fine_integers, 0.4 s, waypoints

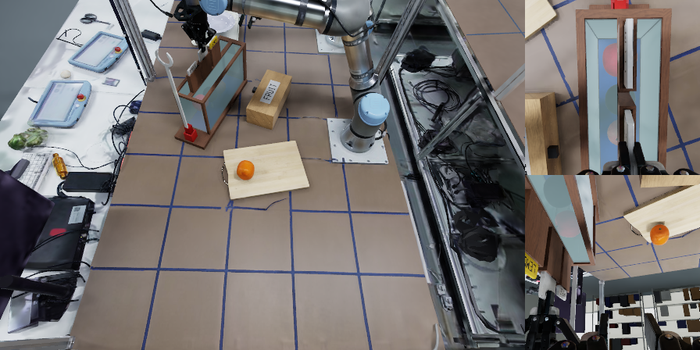R 516 128 394, 30 80 -52, -93 36 1, 34. L 678 208 340, 0 0 -100, 93 -36 0, 6. Camera 457 1128 1017, -2 -49 -87, -100 -2 4
51591,12814,39437,-12349,18222,7120,3448,67769,20811,34020,-25867,-17771,-15,596

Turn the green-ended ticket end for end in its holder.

51584,12798,39455,-12343,18204,7116,3418,66720,20892,42413,-26052,-17897,606,0
